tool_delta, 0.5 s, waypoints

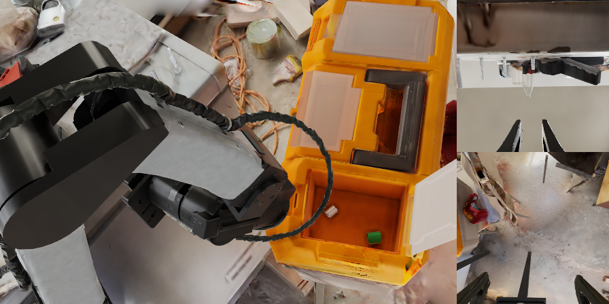R 446 399 100, 20 88 43, 91 0 -41, 93. L -235 635 325, -74 29 60, -63 -1 -78, 24. Camera 713, -14 88 45, 99 16 0

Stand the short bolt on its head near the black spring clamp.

R500500500500500500501 L486502499500495502501
